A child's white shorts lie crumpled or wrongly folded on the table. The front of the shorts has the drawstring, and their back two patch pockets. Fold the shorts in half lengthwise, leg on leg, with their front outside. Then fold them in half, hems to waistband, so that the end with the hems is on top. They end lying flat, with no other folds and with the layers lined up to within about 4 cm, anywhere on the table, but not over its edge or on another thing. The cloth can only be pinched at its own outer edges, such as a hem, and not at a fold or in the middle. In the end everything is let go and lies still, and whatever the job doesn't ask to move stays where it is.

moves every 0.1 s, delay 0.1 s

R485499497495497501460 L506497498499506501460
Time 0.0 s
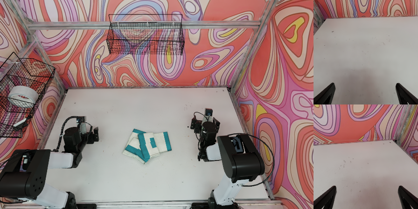C550 R558701386516526595599499484093 L402708375494544589600502505093

R470497494489494501460 L512493495497512502460
R465494494488494502466 L514491495497515503466
R462490495488494502486 L516486495498518504486
R464498493485495502493 L518487496497520504493
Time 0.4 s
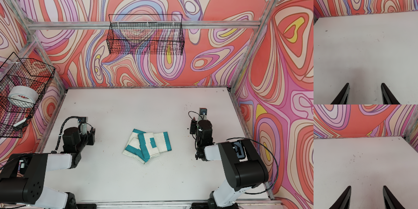C550 R549700385508534594600498492044 L405707373502548588600503497044

R469505491484496502500 L518488497497518504500
R467505490482496502500 L519488497497519504500
R466503490482496502500 L520490495497521504500
R468499491485497502500 L517491495498519504500
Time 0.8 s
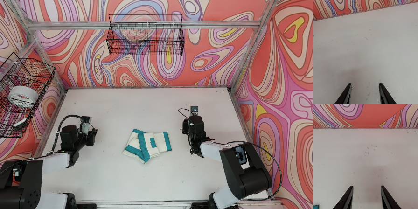C550 R537700383500548588600499500041 L410705372515552584598506479041

R466499489485496502500 L518492495498520504500
R465500488483496501500 L519492495498521504500
R468498490485496501500 L518491496499519504500
R466500489484495502500 L518490496499520504500
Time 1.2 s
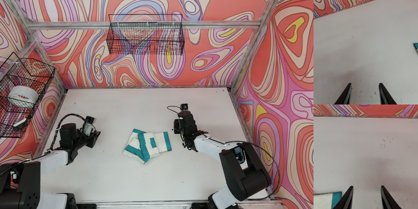C550 R524699380493560580600502507041 L414706370528557578592507462041

R464508487481494501500 L519492494498521504500
R466511486481495501500 L518491495499520503500
R463509486481494501500 L519493493498520503500
R462508484481494501500 L520496491497522503500
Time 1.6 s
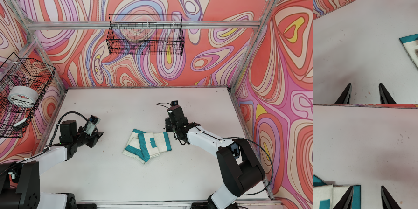C550 R513698379487571570599505513041 L419704369539560570584509446041

R465506486483494501500 L519497492496520503500
R463508485482493502500 L520498492496521503500
R462510484480493501500 L521499490495522503500
R465509486482494501500 L520499489496520502500
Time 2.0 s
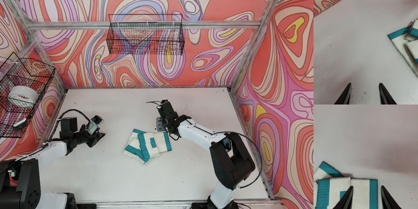C550 R501698376481580557598509520041 L423704368547564561573510433041

R477508487487496501500 L523499487495523502500
R491507487491498500500 L526499486494525502500
R499504491494500500500 L528499485493528503500
R499502496496500500500 L529499484493529503500
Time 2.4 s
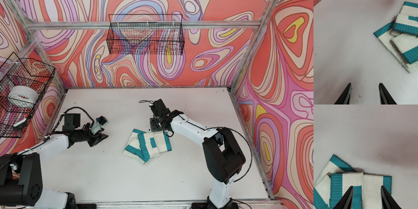C550 R494700374478585547596512523041 L428704366555569548558509419041

R498500498 L528500480493530503500
R498499499 L528500479492530503500
L527500478491530503500
L527499477491529503500
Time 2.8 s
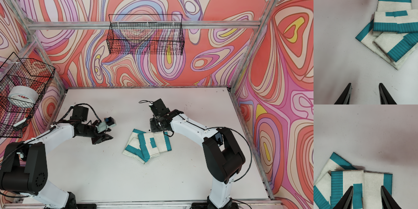C550 R494700373478586545596513523041 L436704364561574528534507406041

L526499476491529502500
L525499475490529502500
L524501475489529502500
L523502475489528503500
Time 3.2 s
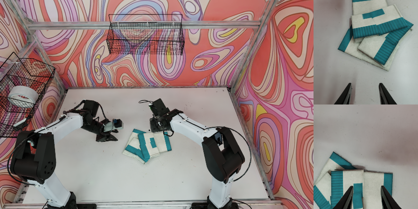C550 R494700373478587544597513523041 L444704362562579506507503400041

L521505474489527503500
L517506475489524503500
L512507477490520503500
L508506480491516503500
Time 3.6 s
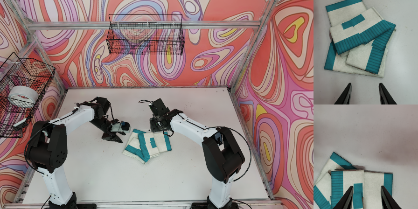C550 R494700373478587544597513523041 L452706359558580487481497402041

L506505482492513503500
L505504484493512502500
L505504485493511502500
L505504486493510502500
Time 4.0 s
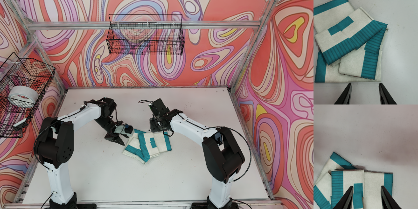C550 R494700373478587544597513523041 L455708357554581477469494405041

L505504486493510503500
L503502487493507502500
L500500488494505502500
L498499489494503501500
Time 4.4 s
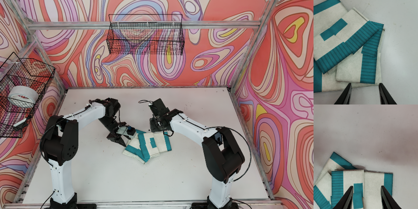C550 R494700373478587544597513523041 L457709356551581472462492408041

L498499490494502501500
L499499491494502501500
L499499491495502501500
L499499492495501501500
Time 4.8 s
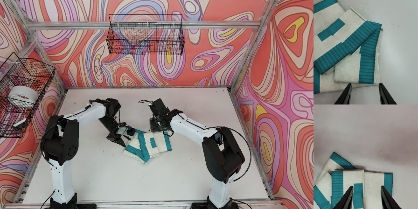C550 R494700373478587544597513523041 L457709355550581470461491408041

L499499493496501501500
L500499495
L501499497
hold
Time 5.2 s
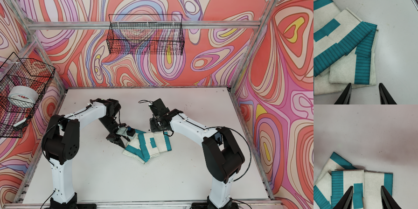C550 R494700373478587544597513523041 L457709353549581467460487409041

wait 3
L504505496501502499500
L507509492501504499500
L509512490500505499500
L508514489500505499500
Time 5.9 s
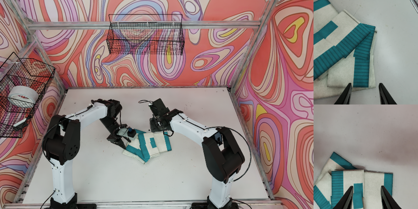C550 R494700373478587544597513523040 L458710352548581465458487410041

L505512492500504500500
L502513495
L500514497
L499515498
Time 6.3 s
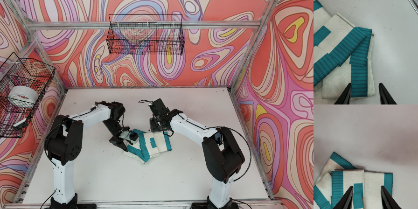C550 R494700373478587544597513523040 L460712350547580464454487412041

L499516498
L499515498
L499512498
L499509498
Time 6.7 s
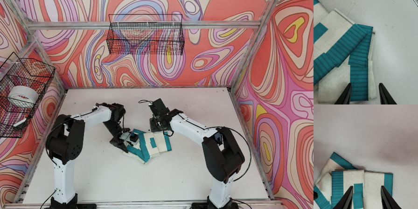C550 R494700373478587544597513523040 L460715350547580463454487412041

L499507499
L499507498
L499506498
L499504499
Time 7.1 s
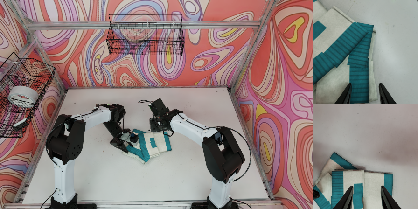C550 R494700373478587544596513523040 L460716349547580463454487412041

hold
hold
L499500500500501500460
L499500499500501500460
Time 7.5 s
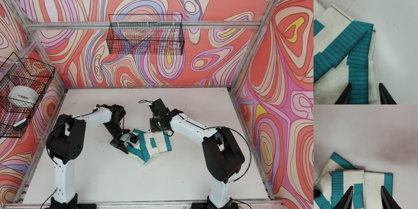C550 R494700373478587544596513523040 L460717349547580463454487412030

L499500499500501500482
L499499500500500500490
L499499500500500500490
L499499500500500500490
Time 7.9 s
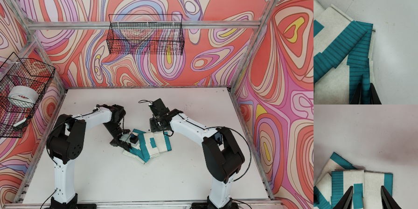C550 R494700373478587544596513523040 L460717349547580463453488413011

L500499500
L499499500
L499499500
hold
L500499499506500497490
L500499499512500493490
L500497500518500490490
L504489509525500486490
L508487515528500484490
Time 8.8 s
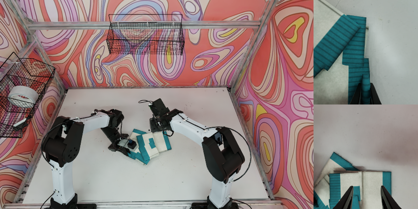C550 R494700373478587544596513523040 L458720345548581467452493413011

L509487518528499483490
L509487519528499482490
L509485519528499481490
R486502495500500503500 L509484519528500481490
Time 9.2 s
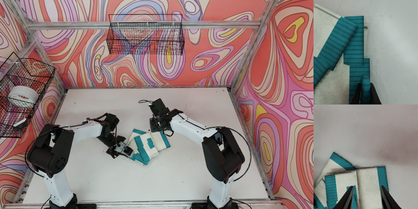C550 R494700373478587544596513523040 L458720344557581484452516414011

R472504489499499506500 L510483519527500482490
R471504488499499506500 L510482519523500485490
R469509488497499507500 L510481518522500485490
R471511489496501507500 L509481518522500486490
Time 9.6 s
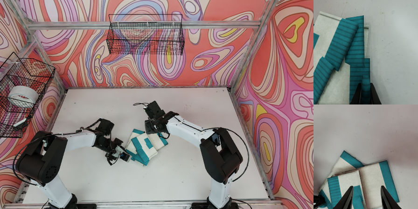C550 R486700370473585544595517526040 L458720344565576497455536418011

R472512490496501507500 L508481516521500486490
R478508493497501506500 L508481516517501488490
R482506495498501506500 L508480516516501489490
R485505497499501506500 L507481515515500490490
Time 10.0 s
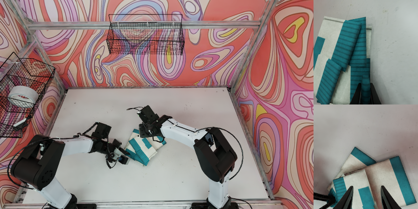C550 R479703366469585542594522526040 L458720344571570506458548423011

R485507496499500505500 L505482512514500490490
R486509495498500504500 L505482512514500491490
R489511495497500503500 L505482513513500491490
R491512495497500502500 L505482512512500492490
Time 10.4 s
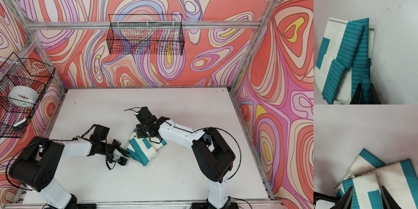C550 R474703366465583542593526526040 L458720345574567510460555427011

R492510495497500502500 L505482512512500492490
R491509495498500503500 L505482511512500492490
R492509495498500502500 L505482511511500493490
R495508496 L504482511510500493490
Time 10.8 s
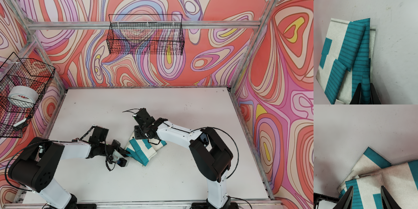C550 R472705365463583542592528526040 L458720345575564513462560430011

R498509496 L504482511508500494490
R500509497 L504483510508500494490
R501508498 L504483509507500495490
R501508498 L504485508506500495490
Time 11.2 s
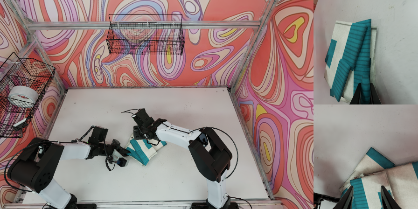C550 R471705365462583542592529526040 L459718346577562516463563432011

R501508497 L503490505504500497490
R501506498 L501495503
R502504498 L500499500
R502503498
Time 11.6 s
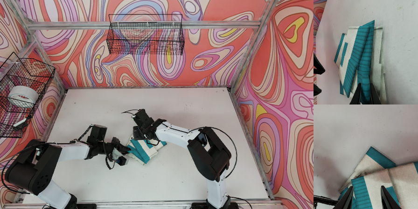C550 R470706364462583541592529526040 L460715348579559518465568435011

R502503499
R501501499
hold
hold
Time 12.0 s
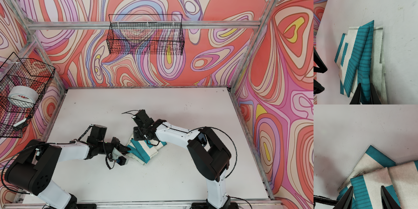C550 R471707364462583540592529525040 L460715348579559519465568435011

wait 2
R493501493499493499492
R485502486498487498492
R485502486498487498500
R484503485498483498500
R484500488498482498500
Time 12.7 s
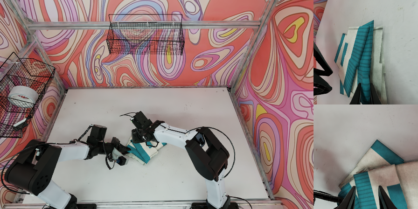C550 R468709360460585535590529532033 L459715347579559519465568435011

R486497491499483499500
R487499492499481498500
R490501492498480498500
R492501494498482498500
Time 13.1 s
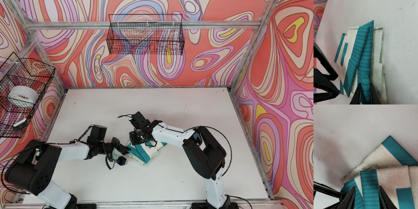C550 R465710358457586527585528544033 L459715347579559519465567435011

R496502496499487499500
R498502498500492499500
R498503500501495500500
R499505501500497499500
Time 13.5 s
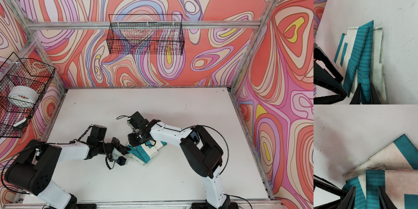C550 R464712356455587521580528553033 L459715347579559518465567435011

R499505501
R500503501
R499500502
R499498503
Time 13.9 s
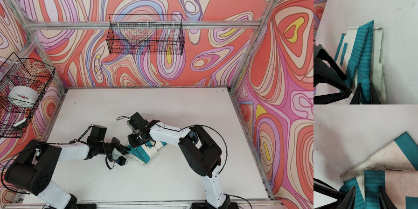C550 R464714356456588520580528553033 L459715347579559518465567435011

R499498502
R499498502
R499498502
R499498502
R499498502
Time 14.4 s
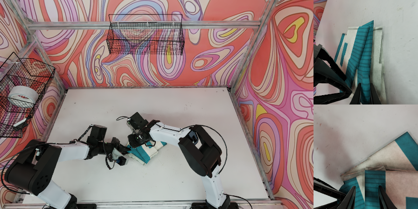C550 R464714356456588520579528554033 L459715347579559518465567435011

R499498502
R499497502
R499497502
R499498502
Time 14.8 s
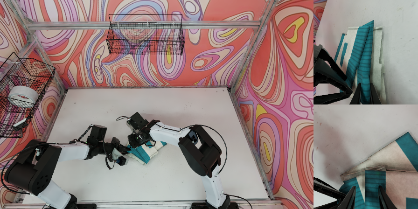C550 R464714356456588519579528555033 L459715347579559518465567435011

hold
hold
hold
R500500500500500500467
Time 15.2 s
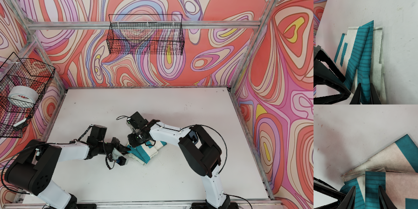C550 R463714356456587520579528555033 L459715347579559518465567435011

R500500500500500500467
R500500500500500500488
R500500500500500500489
R500500500500500500489
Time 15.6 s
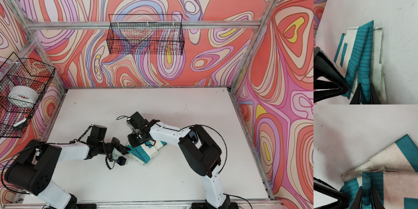C550 R463714356456587520579528555011 L459715347579559518465567435011

R500500500500500500489
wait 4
R503482502499504507490 L497478498495496502490
R506463505498509513490 L493456496490492504490
R510447507498512517490 L494440496486488506490
R512434506498514518490 L496437496482486507490
R512432504498514516490 L496452488475485509490
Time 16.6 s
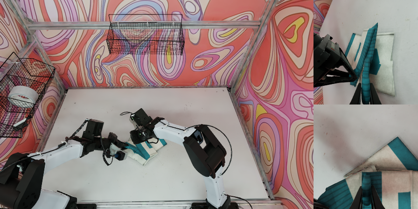C550 R466707359450584521580536548011 L458700348576561523469565430011

R514439501497514513490 L495465481470484510490
R519447499495514509490 L494469479469483510490
R521447501495514508490 L495466480471482509490
R525444502497514506490 L498462482473481507490
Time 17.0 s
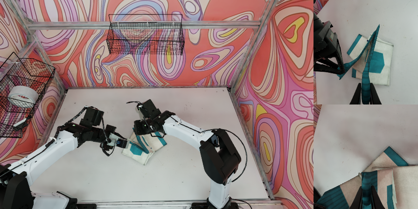C550 R469690362443578528581546537011 L458685346568571518476546414011

R528443501498513504490 L502460482474481506490
R531445500499513502490 L507461482475480505490
R534448499499513501490 L510464482475479504490
R538454498499513500490 L513470483474479503490
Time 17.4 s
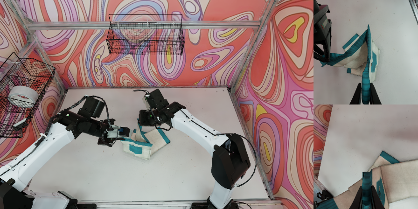C550 R476675364443575533582550527011 L460670342563576515490527404011

R541457498499514499490 L515474485474478503490
R544460498499513499490 L519475487475477501490
R545461498499513499490 L523475487477476500490
R547464497499512499490 L527475488478476499490
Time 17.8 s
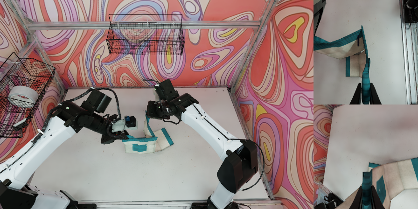C550 R486663367447575539585551517011 L466660337560579509508506401011

R547465496500512500490 L530475489479476499490
R547467494500511501490 L533477491480475498490
R545468493500511502490 L534478492480475497490
R544468493500510504490 L536480492481475495490
